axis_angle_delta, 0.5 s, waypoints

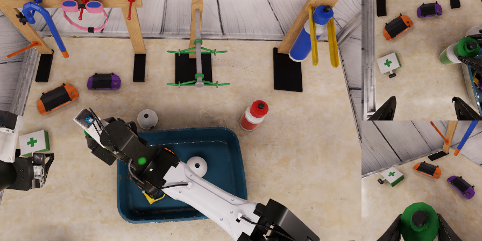R 335 221 153, 45 77 -45, 86 -52 -3, 46. L 254 327 224, 53 -4 -84, -8 -100 0, 79. Camera 154 -4 754, 34 1 -94, 2 -100 0

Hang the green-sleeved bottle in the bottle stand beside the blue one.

right position: 0.2 -0.1 4.2; rotation: 0.67 -0.52 -0.53 0.8; gripper: 3.1
left position: 0.0 0.0 0.0; gripper: 7.9
